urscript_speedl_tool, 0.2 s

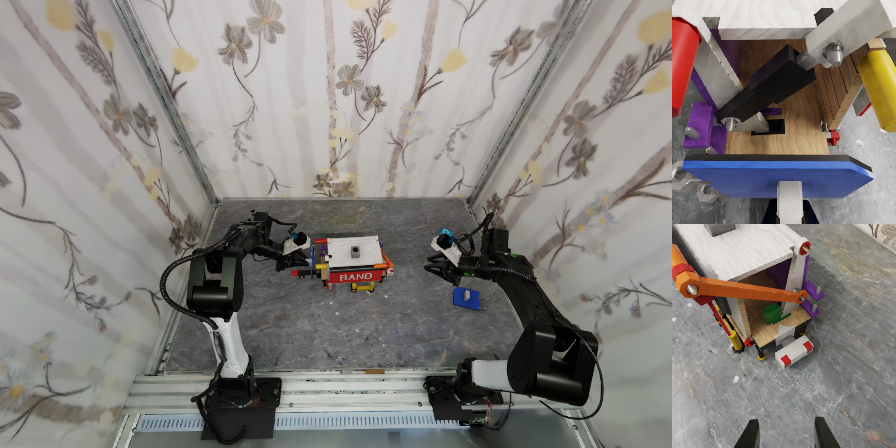R 295 717 439, -71 58 40, 49 -1 87, 30. L -93 785 486, 82 57 -2, 1 -4 -100, 12. Camera 893, 1 77 64, 100 -1 0

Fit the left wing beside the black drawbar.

speedl(in_tool([0.000, 0.000, 0.000, 0.00, 0.00, 0.00]), a=5) # right
rq_move(173) # right
speedl(in_tool([-0.002, 0.000, 0.001, -0.02, 0.01, 0.00]), a=5) # left
rq_move(255) # left
